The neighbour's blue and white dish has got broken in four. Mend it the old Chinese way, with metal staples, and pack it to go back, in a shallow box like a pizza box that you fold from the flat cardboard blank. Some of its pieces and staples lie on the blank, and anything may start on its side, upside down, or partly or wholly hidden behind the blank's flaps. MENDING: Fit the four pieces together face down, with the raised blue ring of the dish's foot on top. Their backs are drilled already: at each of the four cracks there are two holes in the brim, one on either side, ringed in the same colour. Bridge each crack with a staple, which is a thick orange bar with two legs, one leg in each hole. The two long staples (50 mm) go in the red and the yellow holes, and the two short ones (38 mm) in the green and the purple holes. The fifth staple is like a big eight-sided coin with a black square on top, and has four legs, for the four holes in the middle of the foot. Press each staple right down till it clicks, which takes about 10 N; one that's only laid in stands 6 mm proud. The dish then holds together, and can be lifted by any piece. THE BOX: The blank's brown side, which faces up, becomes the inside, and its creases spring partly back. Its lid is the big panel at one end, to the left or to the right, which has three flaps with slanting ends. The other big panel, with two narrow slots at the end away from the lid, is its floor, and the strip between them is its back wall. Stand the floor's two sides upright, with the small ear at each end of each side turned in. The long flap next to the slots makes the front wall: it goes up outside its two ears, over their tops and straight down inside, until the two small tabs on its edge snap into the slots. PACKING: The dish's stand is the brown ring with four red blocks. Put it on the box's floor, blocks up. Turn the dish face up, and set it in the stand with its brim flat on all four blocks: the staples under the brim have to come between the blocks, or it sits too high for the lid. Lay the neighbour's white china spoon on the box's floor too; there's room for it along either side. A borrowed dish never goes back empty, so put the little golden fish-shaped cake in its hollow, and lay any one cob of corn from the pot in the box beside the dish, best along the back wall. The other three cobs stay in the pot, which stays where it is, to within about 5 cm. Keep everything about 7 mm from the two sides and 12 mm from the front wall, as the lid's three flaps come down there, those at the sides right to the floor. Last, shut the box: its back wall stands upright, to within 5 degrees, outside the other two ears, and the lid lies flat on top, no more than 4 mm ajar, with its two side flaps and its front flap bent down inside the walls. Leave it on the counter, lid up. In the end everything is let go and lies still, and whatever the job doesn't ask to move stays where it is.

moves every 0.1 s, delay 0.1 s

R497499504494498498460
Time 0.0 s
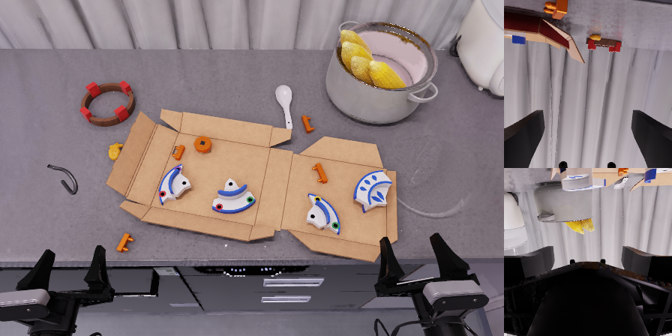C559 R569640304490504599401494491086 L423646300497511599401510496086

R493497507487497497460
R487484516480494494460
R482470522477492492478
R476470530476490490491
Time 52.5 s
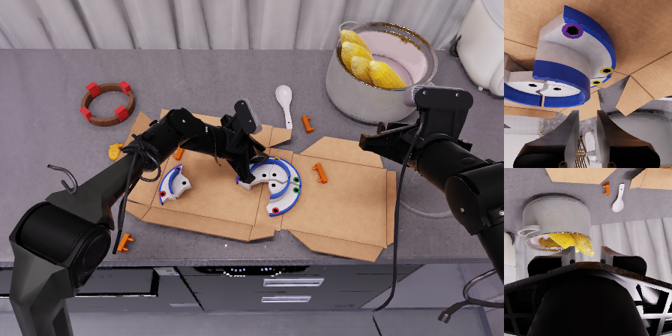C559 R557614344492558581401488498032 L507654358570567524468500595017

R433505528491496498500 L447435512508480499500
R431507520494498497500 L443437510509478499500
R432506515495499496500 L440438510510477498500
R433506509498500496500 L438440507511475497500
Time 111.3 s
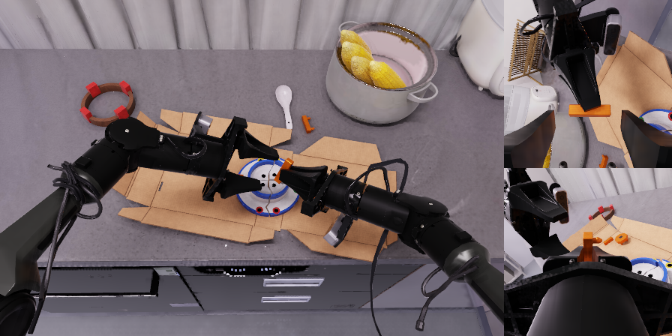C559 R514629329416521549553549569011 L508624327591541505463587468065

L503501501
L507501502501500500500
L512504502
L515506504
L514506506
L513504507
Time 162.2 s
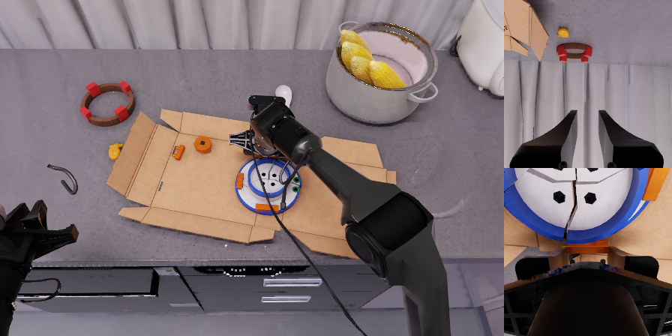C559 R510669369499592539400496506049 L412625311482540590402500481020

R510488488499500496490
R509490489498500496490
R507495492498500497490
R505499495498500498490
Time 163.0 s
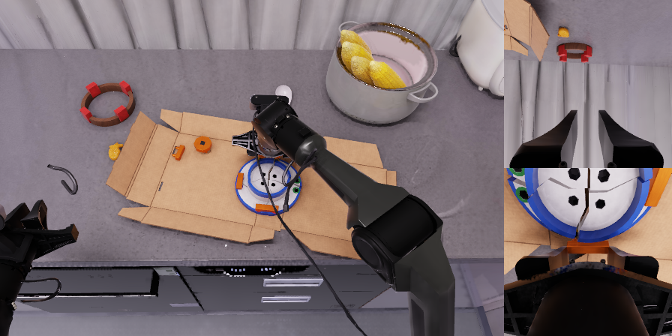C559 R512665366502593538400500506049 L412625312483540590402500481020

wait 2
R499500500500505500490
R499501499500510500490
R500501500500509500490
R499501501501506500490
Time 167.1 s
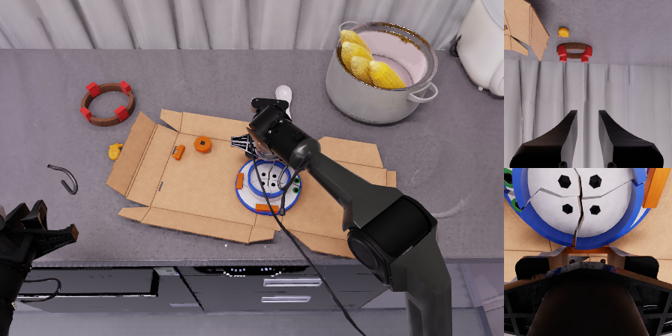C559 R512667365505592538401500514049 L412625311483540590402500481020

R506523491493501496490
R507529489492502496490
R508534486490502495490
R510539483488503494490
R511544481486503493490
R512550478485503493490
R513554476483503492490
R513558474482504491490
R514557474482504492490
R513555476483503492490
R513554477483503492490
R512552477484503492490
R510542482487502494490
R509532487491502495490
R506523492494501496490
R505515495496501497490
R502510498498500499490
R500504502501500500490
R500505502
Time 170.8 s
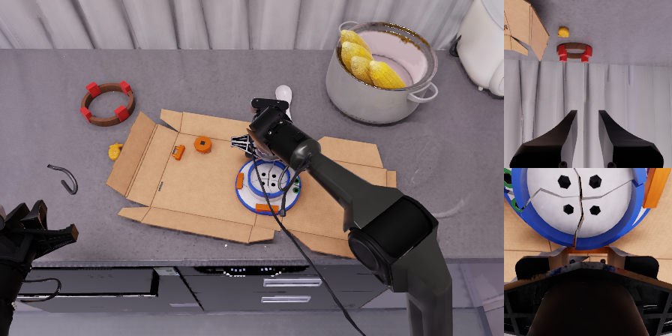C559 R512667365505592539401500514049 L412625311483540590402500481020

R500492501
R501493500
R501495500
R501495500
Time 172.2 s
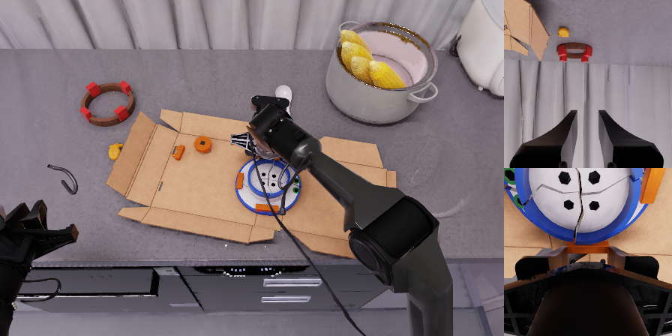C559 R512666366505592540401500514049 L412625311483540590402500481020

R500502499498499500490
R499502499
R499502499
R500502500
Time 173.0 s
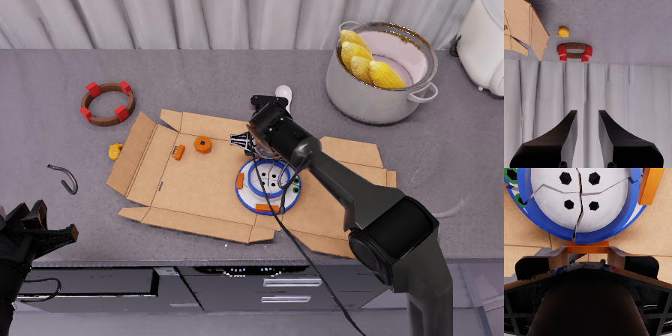C559 R512665365505592539401500512049 L412625311483540590402500481020

R501503500
R501502500
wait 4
R500502500
R500503500
R500505500
R500506500
R500507500
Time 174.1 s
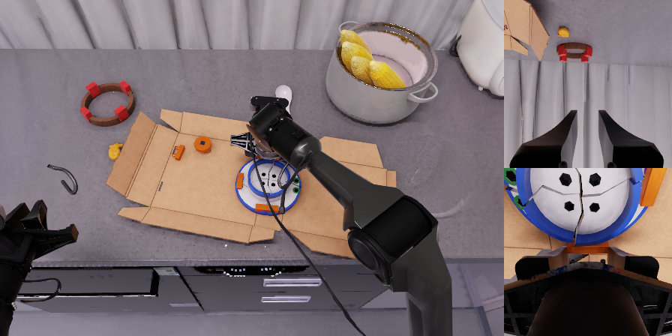C559 R512666365505592538401500513049 L412625311483540590402500481020

R500506500499500500490
R500505500
R500504500
R500503500
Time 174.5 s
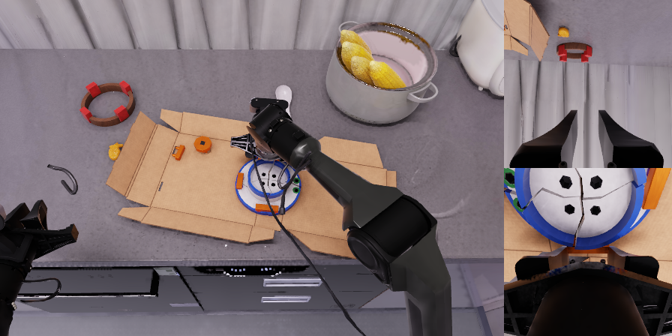C559 R512667365505593537401500513049 L412625311483540590402500481020

R500503500
R500502500
R500502500
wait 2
R498500501
R496499502501500500490
R498500501
R500501500
R501500500
R501499501
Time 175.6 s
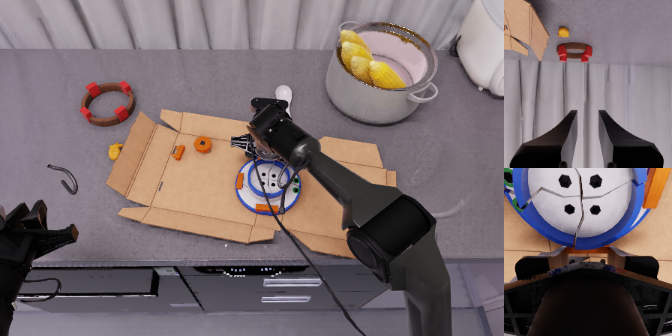C559 R512668365505593538401500513049 L412625311483540590402500481020

R501502499499500500490
R501505497498500499490
R503510495497501498490
R505516493495501497490
R506522491494501497490
R506527488492501496490
R508532486491502495490
R509538483489502495490
R510543481487502494490
R511548478485503493490
R512552476484503492490
R513557474482503491490
R513556474483503492490
R513555475483503492490
R512554476483503492490
R512553476484503492490
R510543481487502494490
R508533486491502495490
R506524490494501496490
R505515494496501497490
R501509498499500499490
R499503502501500500490
R499504501
R499505500
R499505500
R499506501
R499505501
R499505500
R499505500
R499505500
R499503500
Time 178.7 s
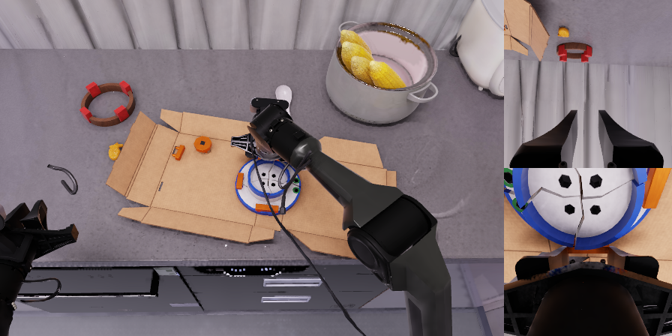C559 R512668365505593538401500513049 L412625311483540590402500481020

R499500501
R500497501
R500494501
R500492501
R500490501501499500490
R500491501
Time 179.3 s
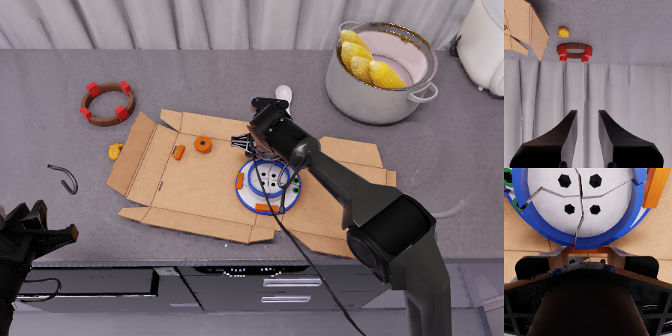C559 R512668365505593537401500514049 L412625311483540590402500481020

R500491501
R500491501
R500491501
R500491501
R500491501
R500492501
R500492501
R500494500
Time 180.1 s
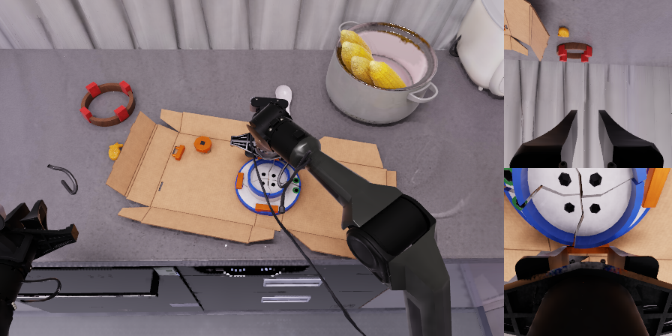C559 R512667366505593538401500513049 L412625311483540590402500481020

R501495500
R501497500
R500498500
hold
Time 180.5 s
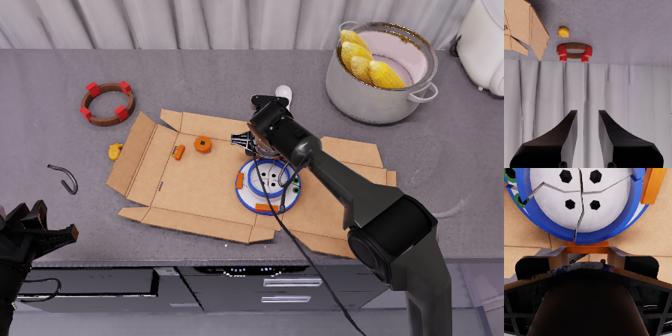C559 R512666366505592538401500513049 L412625311483540590402500481020

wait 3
R500501499
R499501498
R499502497
R499503496499499499490
R499503496
R499504496
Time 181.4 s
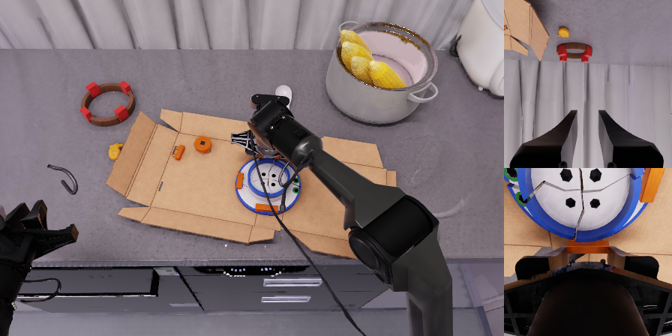C559 R512665366505592538401500513049 L412625311483540590402500481020

R499504496
R499504496
R499504496
R499503497
R499502498
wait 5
R501501500
R501502501
R500503501
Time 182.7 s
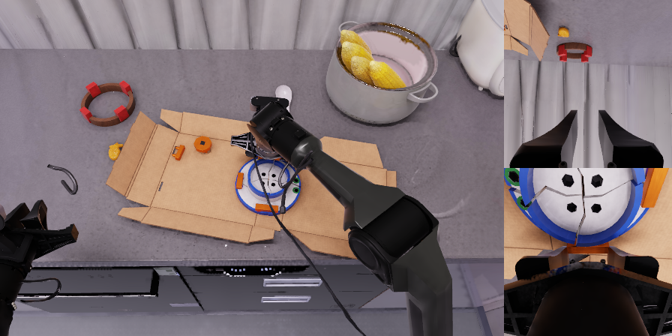C559 R512666365505593537401500512049 L412625311483540590402500481020

R500504501
R500505501
R500506501
R500506501
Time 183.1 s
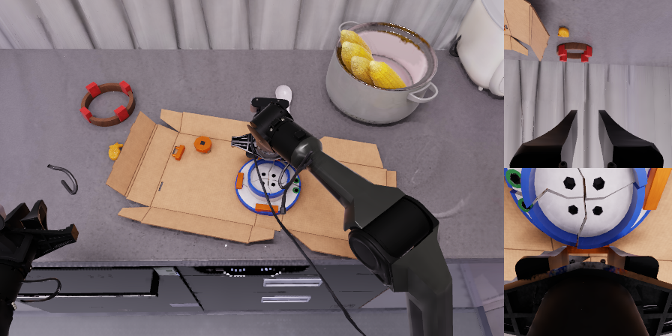C559 R512666365505593537401501512049 L412625311483540590402500481020

R500506501
R500506501
R500506501
R500506501
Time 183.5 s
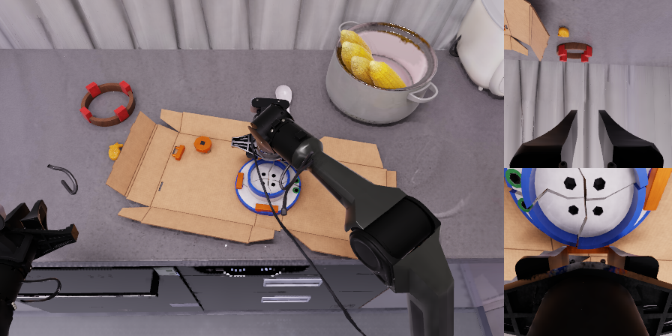C559 R512666365505592538401500512049 L412625311483540590402500481020

R500506501
R500506501
R500505501
R500505501
R500504500
R501502499
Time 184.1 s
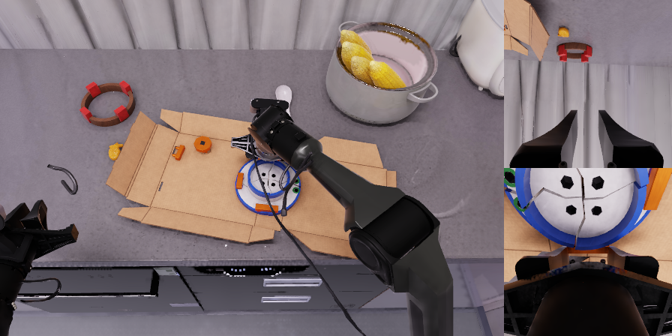C559 R512667365504592539401500512049 L412625311483540590402500481020

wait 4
R499499500
R497497502501500501490
R497498502
R498500501
R500500501
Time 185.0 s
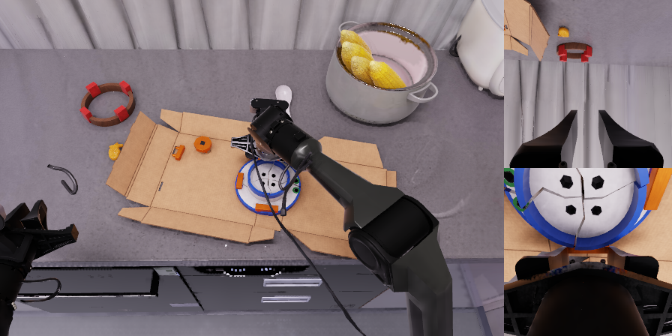C559 R512668365504592539401500512049 L412625311483540590402500481020

R502500501
R500498502
R498497502
R499503498499500499490
R502509495497500498490
R503514493496500497490
R505520492494501497490
R507525490493501496490
R508530488491502496490
R508535485490502495490
R509540482488502494490
R510545480486502493490
R512550478485503493490
R512553477484503493490
R512556475483503492490
R512555475483503492490
R512554475483503492490
R512552477484503492490
R512550478485502493490
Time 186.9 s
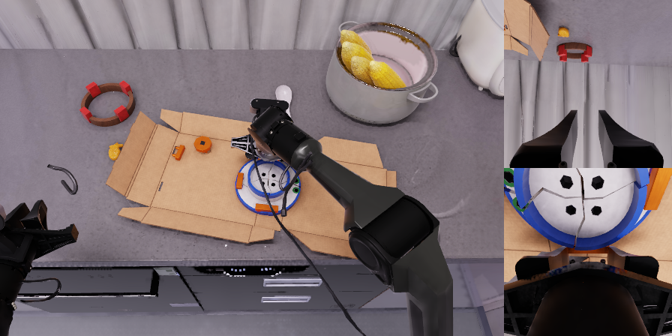C559 R512668365504592539401500512049 L412625311483540590402500481020

R510540483488502494490
R507530487492501496490
R504521491495500497490
R502513495497500498490
R501508498499500499490
R498502503501499501490
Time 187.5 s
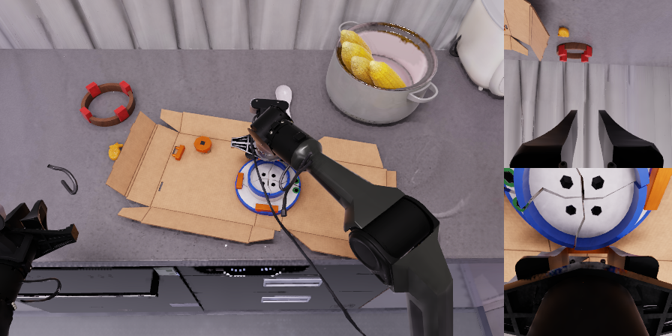C559 R512668365504592539401500512049 L412625311483540590402500481020

R499503502
R499504501
R498504501
R498504501
R498504501
R498504501
R498504501
R498504501
R498502501
R498500501
R499496502501499500490
R499493502
R500491502
R500490502
R500490502
R499490503
R499490503
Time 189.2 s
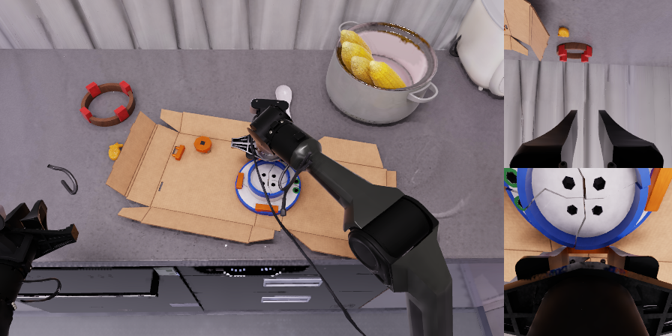C559 R512668365505592538401501512049 L412625311483540590402500481020

R498491503
R498491503
R499490503
R499491503
R498493503
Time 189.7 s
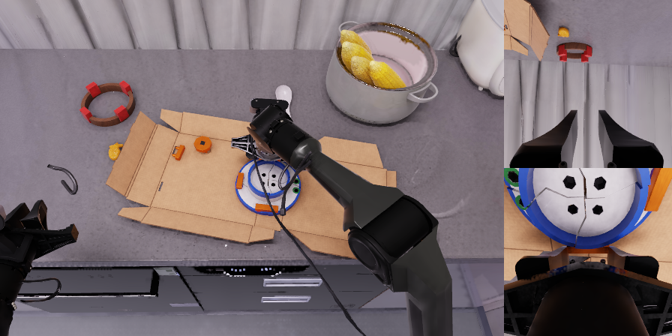C559 R512667365505592538401501511049 L412625311483540590402500481020

R499494503
R500495502
R500496501
R500497501
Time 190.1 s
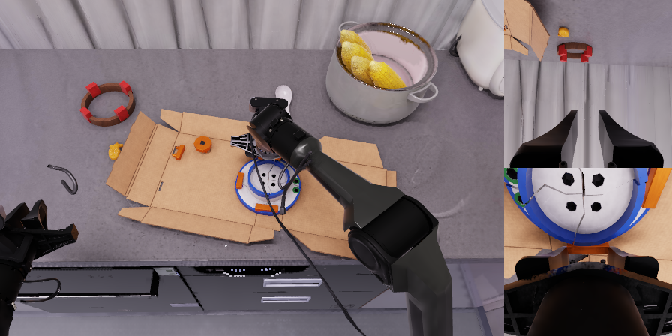C559 R512666365505592539401501511049 L412625311483540590402500481020

R500498501
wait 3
R499499502
R499499502
R500503501
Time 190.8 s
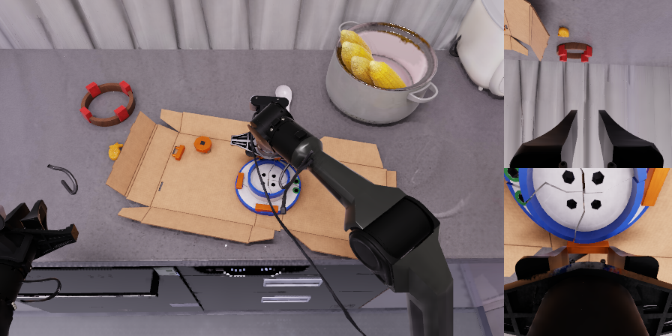C559 R512665366504592539401500511049 L412625311483540590402500481020

R501507500498500500490
R501507500
R501509499
R500510499
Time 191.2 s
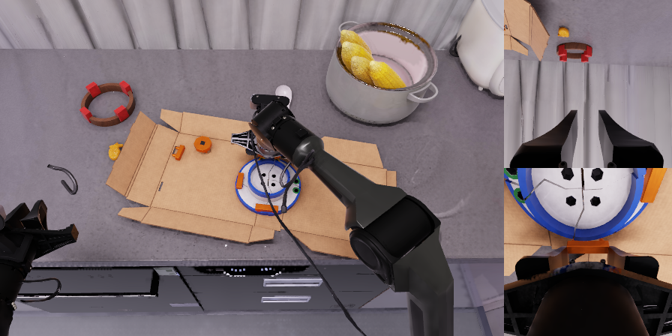C559 R512665366504592539401499511049 L412625311483540590402500481020

R500511498
R500511498
R501511498
R501510498
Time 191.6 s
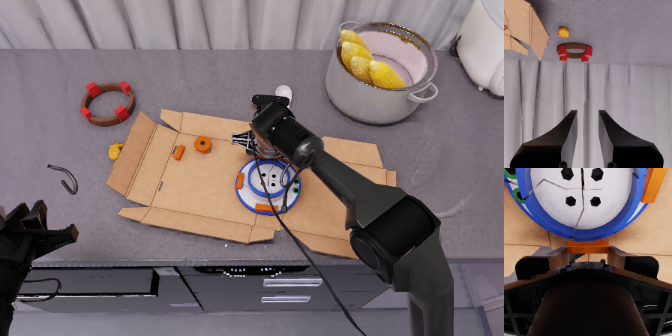C559 R512666366503592539401499511049 L412625311483540590402500481020

R501509498
R501509498
R501509498
R500508498
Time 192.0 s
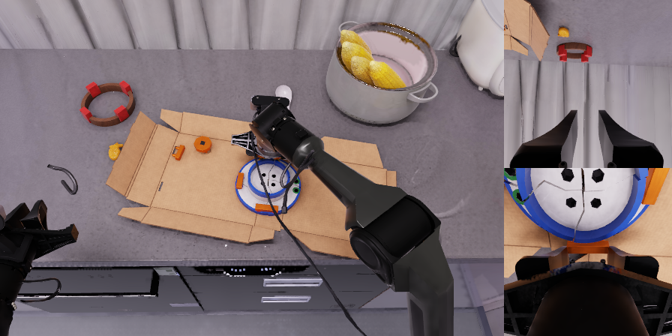C559 R512666366503592539401499511049 L412625311483540590402500481020

R500505499
R500505499
R500504499
R500504499
R500504499
R500501499
R500499500
R500495500
R500492500
R500490500
R499488501
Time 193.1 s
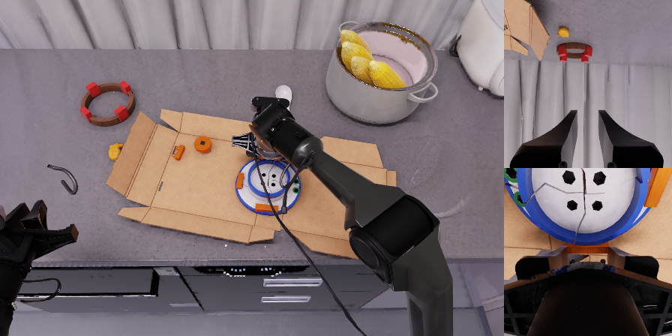C559 R512667366504592538401500511049 L412625311483540590402500481020

R499489500
R499489500
R499489500
R499489500
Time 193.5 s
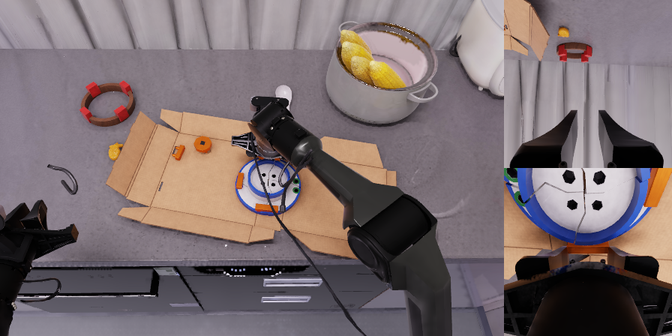C559 R512667366505593537401501511049 L412625311483540590402500481020

R499489500
R499489500
R499491500
R499493500
R499494500
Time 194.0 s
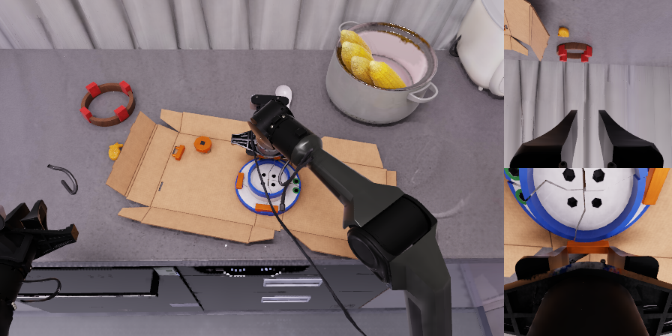C559 R512666366505593537401501511049 L412625311483540590402500481020

R499495500
R500496500
R500498500
hold
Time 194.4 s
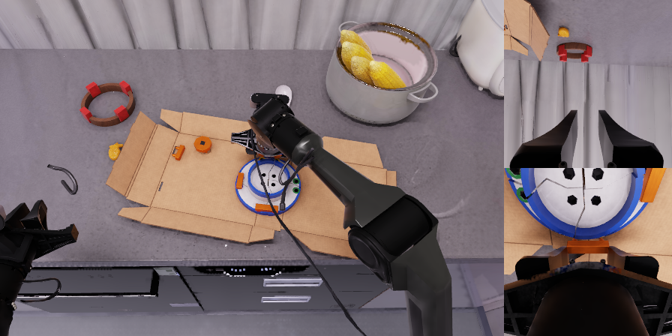C559 R512664366504593538401500511049 L412625311483540590402500481020

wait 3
R500502499
R500503499500501500490
R500505498
R500507497500502500490
R500508498
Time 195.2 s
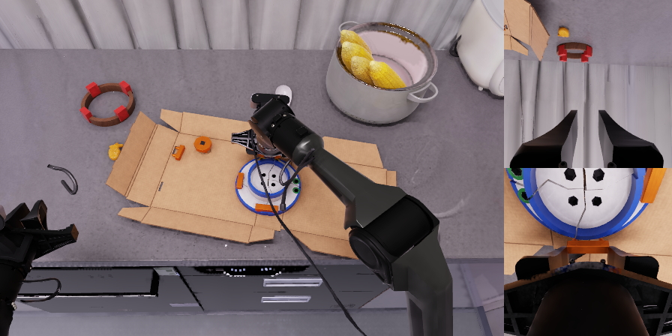C559 R512665365505593537401500512049 L412625311483540590402500481020

R500507499
R500507500
R500506501
R500505501
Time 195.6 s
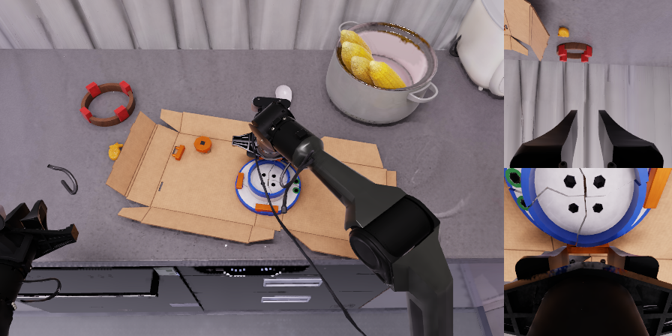C559 R513667365505593537401500513049 L412625311483540590402500481020

R501504500500501499490
R501504500
R501503500
R501503500
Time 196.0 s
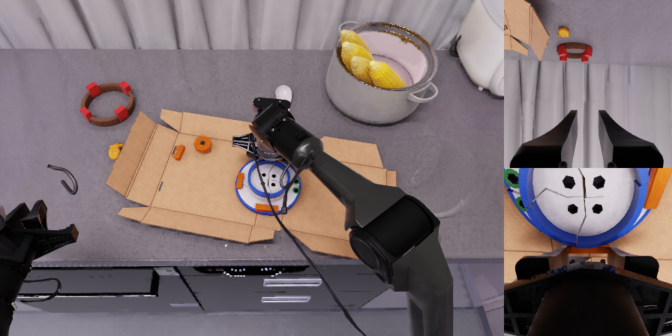C559 R513667365505593537401500514049 L412625311483540590402500481020

R501503500
R501503500
R501503500
R500503499
R500503499
R501503500
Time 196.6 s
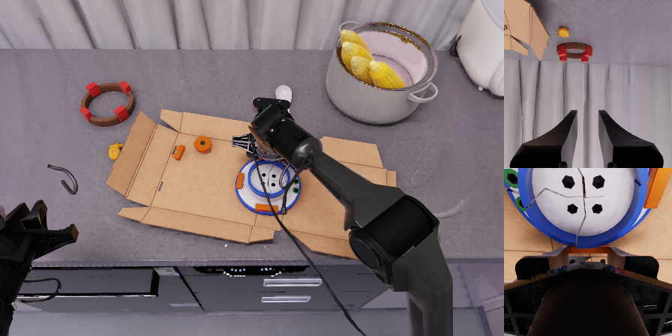C559 R513667365505593537401500514049 L412625311483540590402500481020

R501502500
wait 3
R501503498
R502506496498500499490
R503508495497500498490
R504510494496501498490
R504511493496501498490
R505514493495501497490
R505516492495501497490
R505516492495501497490
R505516492495501497490
R505515492495501497490
R506515492495501497490
R506516492495501497490
R505515492495501498490
R504513493495501498490
R503513493495501498490
R503513493496501498490
R504517491495501498490
R505520490493501498490
R505523489493501497490
R505525488492501497490
R506527487491502497490
R506530486491502496490
R506532485490502496490
R507533484490502496490
R507533485490502496490
R507532485490502496490
R507532485490502496490
R507532484490502496490
R507532485490502496490
R507532485490502496490
R507532485490502496490
R507532485490502496490
R507535483489502496490
R508539482488502495490
R508541481487502495490
R509543480486503495490
R509545479486503494490
R510547478485503494490
R511549477484503494490
R511549476484503493490
R511549477485503493490
R511549477485503494490
R511548477484503494490
R511548477484503493490
R511549477485503493490
R510548477485503494490
R510548477484503494490
R511549477484503494490
R511551475484503493490
R512554474483503493490
R512557473482503492490
R513559472481503492490
R513560471480504492490
R514562470480504492490
R514563468479504491490
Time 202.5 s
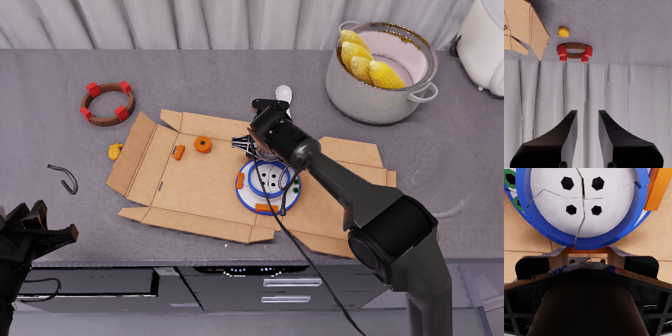C559 R512668365506592538401501513049 L412625311483540590402500481020

R514562468479504492490
R514561469480504492490
R514560469480504492490
R514560469480504492490
R514560469480504492490
R514560469480504492490
R514560469480504492490
R514560469480504492490
R514560469480504492490
R514560469480502492490
R514560469480500492490
R512557473480500493490
R509553477480500494490
R511557473477501494490
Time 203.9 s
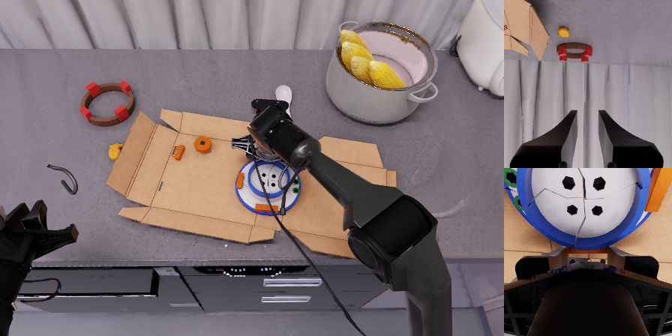C559 R512669365506593536401501512049 L412625311483540590402500481020

R512560470476501493490
R513562469479502491490
R514563467481502491490
R515563466483503490490
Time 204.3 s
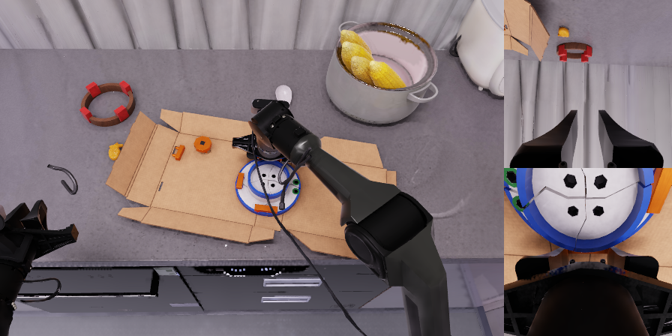C559 R513669365505594532401501512049 L412625311483540590402500481020

R516563466484504490490
R516564467483504490490
R516563467482504490490
R517563466483504490490
